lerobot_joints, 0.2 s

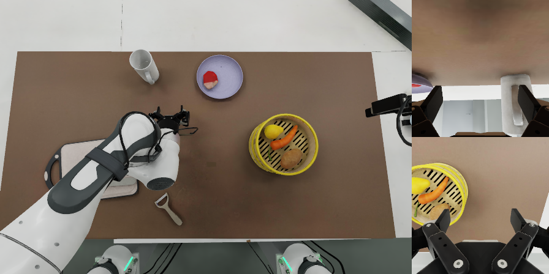R joints -6 3 1 -91 0 93 -4, 568 -446 307, -1 -1 -100, 1 -100 1, 88. L joints -21 20 -7 -116 102 157 62, 661 142 57, 78 6 -62, -5 100 3, 87. Camera 459 6 746, 12 0 -99, -1 -100 0
{"right_j1.pos": -5.9, "right_j2.pos": 3.1, "right_j3.pos": 0.7, "right_j4.pos": -91.5, "right_j5.pos": -0.1, "right_j6.pos": 92.8, "right_j7.pos": -4.3, "right_grip.pos": 100, "left_j1.pos": -20.9, "left_j2.pos": 20.2, "left_j3.pos": -7.4, "left_j4.pos": -115.8, "left_j5.pos": 102.3, "left_j6.pos": 156.5, "left_j7.pos": 62.0, "left_grip.pos": 100}

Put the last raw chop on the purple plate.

{"right_j1.pos": -5.9, "right_j2.pos": 3.1, "right_j3.pos": 0.7, "right_j4.pos": -91.5, "right_j5.pos": -0.1, "right_j6.pos": 92.8, "right_j7.pos": -4.3, "right_grip.pos": 100, "left_j1.pos": -17.4, "left_j2.pos": 5.7, "left_j3.pos": -5.0, "left_j4.pos": -133.4, "left_j5.pos": 111.9, "left_j6.pos": 160.7, "left_j7.pos": 52.2, "left_grip.pos": 100}
